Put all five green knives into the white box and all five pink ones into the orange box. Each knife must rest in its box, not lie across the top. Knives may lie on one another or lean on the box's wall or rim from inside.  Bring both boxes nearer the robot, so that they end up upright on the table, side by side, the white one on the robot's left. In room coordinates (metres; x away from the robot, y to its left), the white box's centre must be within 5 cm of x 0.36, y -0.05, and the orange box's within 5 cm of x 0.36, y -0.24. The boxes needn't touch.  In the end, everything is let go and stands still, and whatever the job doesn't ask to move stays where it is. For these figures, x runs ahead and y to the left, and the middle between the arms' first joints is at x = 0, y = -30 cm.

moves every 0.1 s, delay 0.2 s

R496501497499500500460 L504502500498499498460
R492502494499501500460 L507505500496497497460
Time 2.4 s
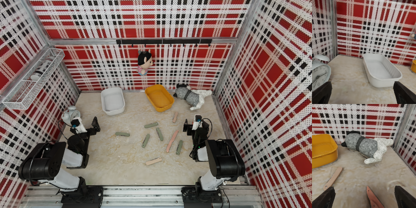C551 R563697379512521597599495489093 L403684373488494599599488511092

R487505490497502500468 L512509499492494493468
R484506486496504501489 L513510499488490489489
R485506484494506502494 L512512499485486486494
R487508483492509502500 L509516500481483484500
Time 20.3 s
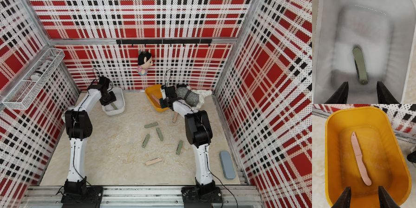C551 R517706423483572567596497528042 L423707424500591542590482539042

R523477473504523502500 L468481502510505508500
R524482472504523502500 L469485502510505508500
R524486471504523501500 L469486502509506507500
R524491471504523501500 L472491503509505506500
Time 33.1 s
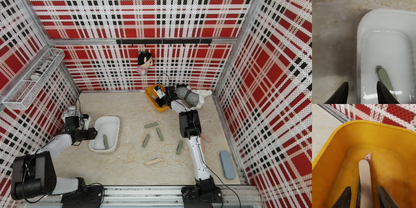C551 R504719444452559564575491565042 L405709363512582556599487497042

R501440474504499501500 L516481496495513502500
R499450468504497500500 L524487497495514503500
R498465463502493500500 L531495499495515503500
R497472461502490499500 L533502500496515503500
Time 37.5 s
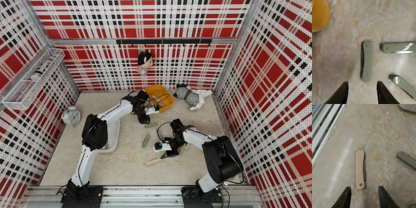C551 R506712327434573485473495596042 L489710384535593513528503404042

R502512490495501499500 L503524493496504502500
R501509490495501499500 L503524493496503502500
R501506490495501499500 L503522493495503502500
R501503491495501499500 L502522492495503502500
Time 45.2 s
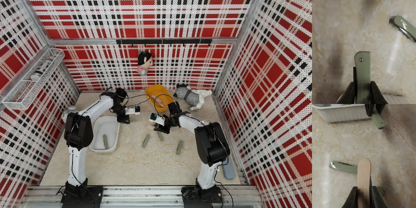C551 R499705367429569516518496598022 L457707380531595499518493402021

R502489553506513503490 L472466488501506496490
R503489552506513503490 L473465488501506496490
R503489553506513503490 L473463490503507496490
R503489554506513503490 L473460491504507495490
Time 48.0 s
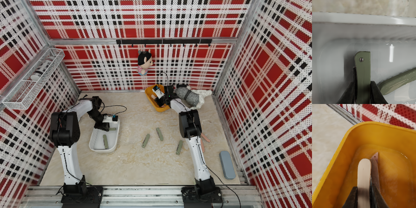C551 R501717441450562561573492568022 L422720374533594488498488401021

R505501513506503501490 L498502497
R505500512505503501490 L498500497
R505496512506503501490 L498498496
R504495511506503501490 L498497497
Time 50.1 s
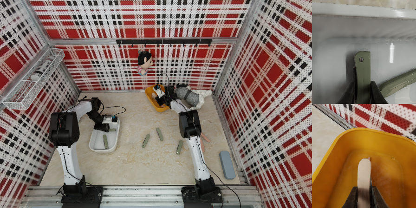C551 R503717445452556567576489564022 L421721373534593488498488401021

R500500499499499500522 L500501500500500500522
R500500500500499500522 L500501500500500500522
R500500499499500500516 L500501500500500500516
hold
hold
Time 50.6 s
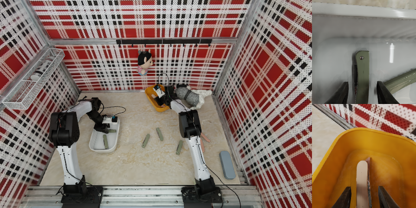C551 R503717445452556567576489564042 L421721373534593488498488401041

hold
R500489499 L500493500500499500500
R500478499 L500486500
R504466494 L502477500500495501500
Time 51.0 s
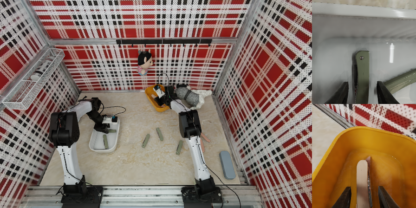C551 R503717444452557566576489564042 L421721373534593488498488401042

R507455491 L504469501501493501500
R512447484 L508464502501489502500
R516439480504499501500 L512464501501487502500
R518440475505499501500 L518469498500486503500
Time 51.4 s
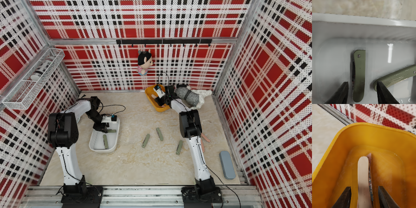C551 R504717443453560564576491565042 L421718372534593488500487401042

R518447473504498501500 L523473496499485503500
R518457470502498500500 L526478495499484503500
R517462469501497499500 L526483494499483504500
R518466466500497498500 L526488492499483504500
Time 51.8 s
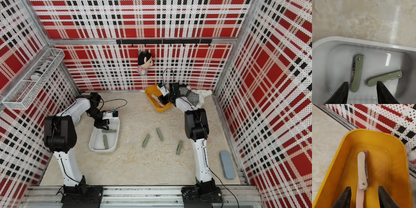C551 R511705435454561565577491563042 L427707371534594494514489402042

R519467465499496498500 L526492493499483504500
R519468464498496497500 L526495496501482505500
R520469463497496497500 L526496499502482505500
R520471461495497496500 L526497500502482506500
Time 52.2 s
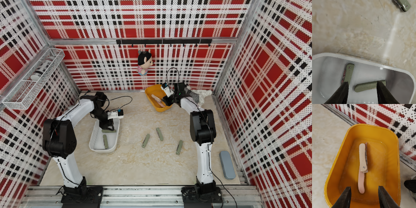C551 R518699427455564563577492563042 L436702366533594496527487405042

R519473459494496496500 L526497502503481505500
R519475459494496496500 L526498501503481505500
R520477457494496496500 L526499501503481505500
R520479456493496496500 L527498502504481505500
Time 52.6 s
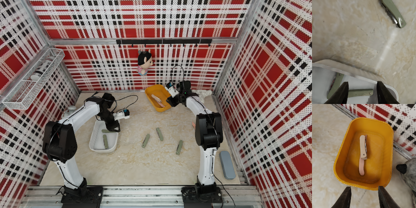C551 R525692418458569559576492564042 L446701363530595499540487409042

R520480456493496496500 L527498503504481505500
R520479456493496496500 L527498502504481505500
R520480455492496496500 L527497502505480505500
R519481454492496496500 L527496503505480505500
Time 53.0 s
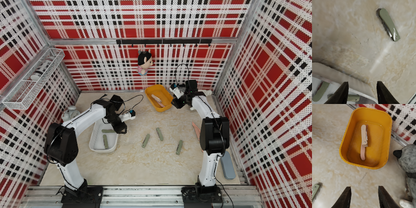C551 R533688408461574554576493565042 L455700360526597502553487416042

R519481454492496496500 L528495504506480505500
R518481453492496496500 L528495505506480504500
R519481453492496496500 L530495507507480504500
R519481453492496496500 L530497508507480503500
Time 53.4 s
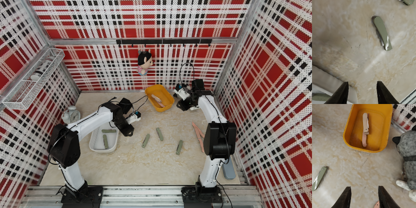C551 R540683398464580548575495566042 L464700356521598504565490425042

R519481454493496496500 L531501508506481504500
R520481454494496497500 L530508507505481504500
R520481454496496497500 L530514507504480505500
R520487454497497498500 L527520506504480505500
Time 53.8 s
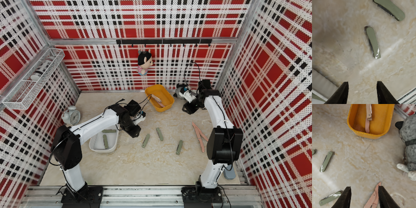C551 R547680387466585541575498566042 L473698353518598510575492434042

R518495453497496498500 L526522507505480505500
R515509456496496499500 L522526509505481504500
R511517463497496500500 L520527511506482504500
R504514473499496501500 L515522514506485503500
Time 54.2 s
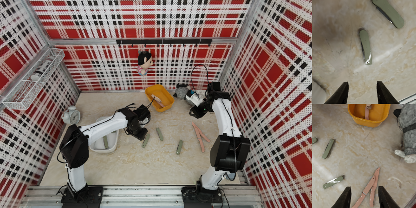C551 R556677377470587539575497566042 L481703350512599510584495446042

R499513482501495501500 L511520514506488503500
R496509490504495501500 L509519514506490502500
R496509492504496502500 L508519513506492502500
R497507493504497502500 L507520511506494503500
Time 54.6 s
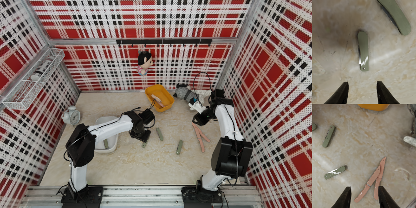C551 R559685369470589534575500567042 L484708350509599512590497457042

R497503494504497502500 L505520509505495503500
R495500495504497502500 L503520508504496504500
R494500495504497501500 L502519508504496504500
R494501494504498502500 L502519508504497504500
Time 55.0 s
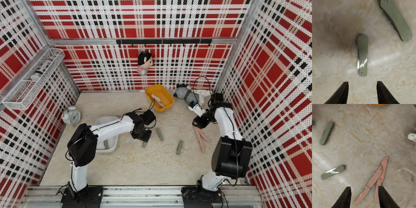C551 R560690368469589534574500567042 L486710351509599514592497461042

R494502494503498502500 L502519507504497504500
R494501494503498502500 L502519507504497504500
R495498495503498502500 L502517507504498504500
R494496495503498502500 L502516507504498504500
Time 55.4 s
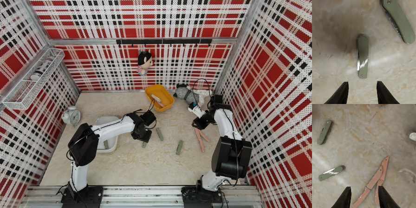C551 R560692368469589534574499567042 L486712351509599514593497463042

R494494494503498502500 L502514507504498504500
R494494494502498502500 L502514507504499504500
R494494493502498502500 L502514506504499504500
R494494493502498502500 L502514506504499504500
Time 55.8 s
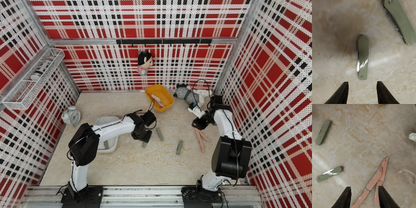C551 R560693369470589535574499567042 L486712351508599514593497464042

R495495494502498501500 L501512505503499503500
R496496496 L500507504502499502500
R498499498 L499501504
R498501499 L500499503
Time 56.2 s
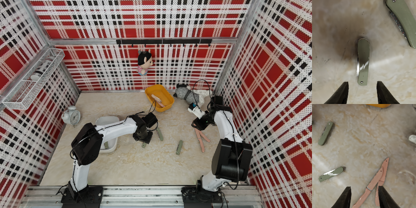C551 R559691368468587537573498568042 L486716352505599516593501464042

R499502499
R499502499
hold
hold
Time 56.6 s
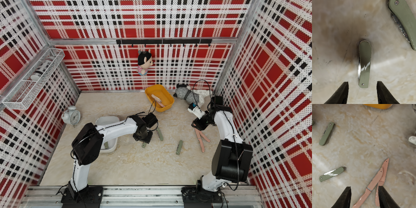C551 R559691368468587537573498568042 L486716353505598518594502465042

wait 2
L502506501
L503513501
L502512501
L502513502500502499500
L501513501
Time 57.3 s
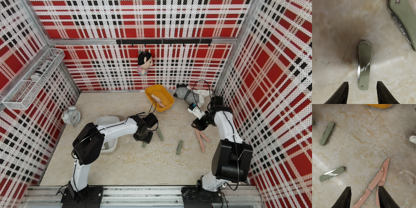C551 R559691367468587537573498568042 L486717353505598518594502465042

L501515500
L501515499499503500500
L500514499499503500500
L501512500499504500500
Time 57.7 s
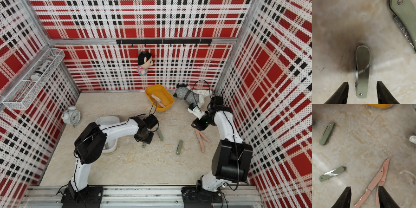C551 R559691367468587537573498568042 L487721354505598518594501465042

L500512500499504500500
L500512499499504500500
L499509499499503500500
L499506498
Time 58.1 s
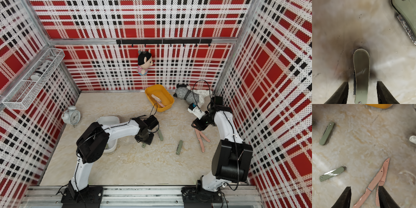C551 R559691367468587537573498568042 L488724354505598518593502463042

L499504498
L498504498
L498504498
L498504497
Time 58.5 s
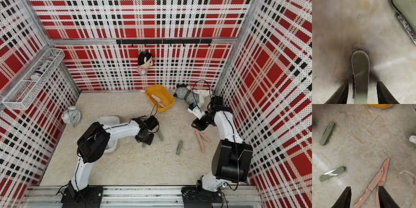C551 R559691367468587537573498568042 L488725355506598519593502463042

L498504498
L499503498
hold
hold
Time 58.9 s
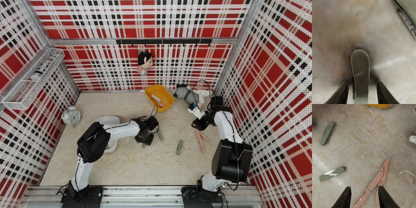C551 R559691367468587537573498568042 L488726354506598518592502462042

hold
hold
L499500500500500500467
L499500500500500500467
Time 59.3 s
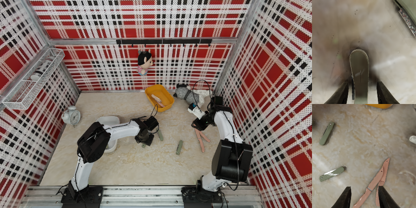C551 R559691367468587537573498568042 L488726354506598517592501461042

L499500500500500500482
L499500500500500501489
L499500500500500501489
L499500500500500500489
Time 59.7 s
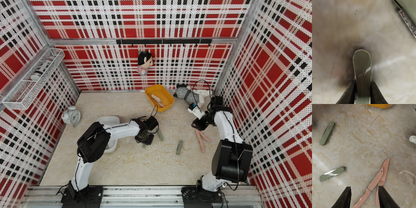C551 R559691367468587537573498568042 L488726354506598517592501461021

L497490500
L496481500
L488472500
L481463501500499501490
L475456502
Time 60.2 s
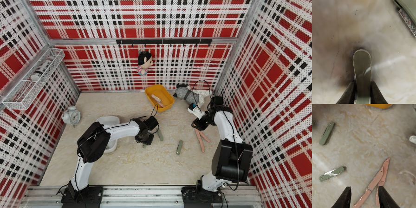C551 R559691367468587537573498568042 L487726354506598517592501461021

L473453503503499498490
L471456502503499497490
L468463500502500498490
L467469500
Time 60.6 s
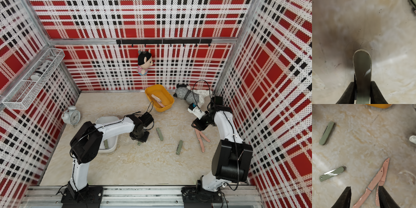C551 R559691367468587537573498568042 L481719355504599515593503462021

L467471500501500498490
L467472500
L468471500502500497490
L468471500503500497490
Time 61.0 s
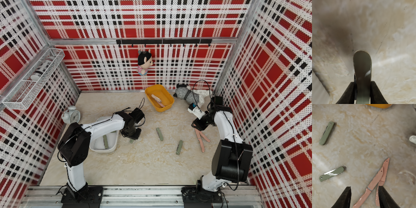C551 R559691367468587537573498568042 L468712356503599515594503465021

L469472500503500497490
L468472500503500498490
L468473500502500498490
L468474499502500498490
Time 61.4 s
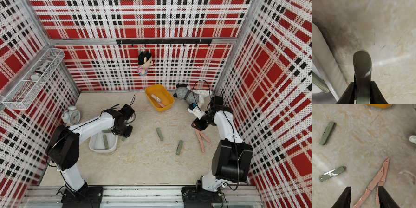C551 R559691367468587537573498568042 L456707357503599516595503468021

L467475498502500498490
L467479498502501498490
L466482498502501498490
L467489498503501498490
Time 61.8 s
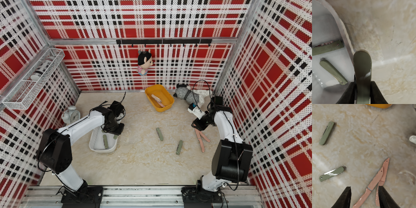C551 R559691367468587537573498568042 L446703358502599516595503470021

L469495498503502498490
L475505500503502498490
L482512504505502497490
L490518506506502497490
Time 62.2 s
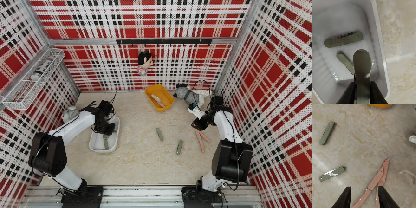C551 R559691367468587537573498568042 L431704357501599513596503473021

L496519508507502497490
L501511512507502497490
L504509513507502497490
L504510513506501497490
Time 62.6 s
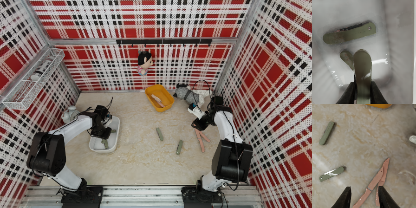C551 R559691367468587537573498568042 L426712355501599512596502473021

L504512509505501497490
L504511507504500498490
L504507508504500498490
L504504509504500498490
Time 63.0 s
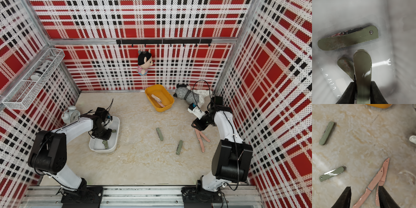C551 R559691367468587537573498568042 L426717356502599514596502472021

L504504508504500498490
L504505506503500498490
L504505505503500498490
L504503506503500498490
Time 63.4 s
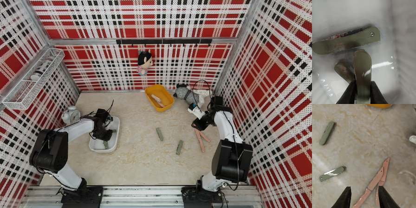C551 R559691367468587537573498568042 L426720357502599516596502472021

L504500506503500498490
L504498506503500498490
L504497505503500498490
L503497505
